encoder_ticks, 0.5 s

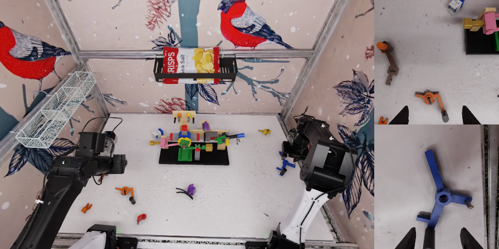R joints -23 117 94 -63 1 -9, 372 -463 63, 5 -2 -100, -25 -97 1, 49. L joints -2 54 58 -59 1 -4, 245 289 206, 57 -4 -82, 0 -100 4, 59. Camera -120 -6 802, 70 4 -72, 3 -100 -2
1789,3381,3122,1326,2055,1946,49,2020,2664,2713,1378,2055,2002,59

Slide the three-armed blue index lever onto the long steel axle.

1785,3390,3118,1310,2048,1943,49,2015,2654,2716,1393,2026,2009,60
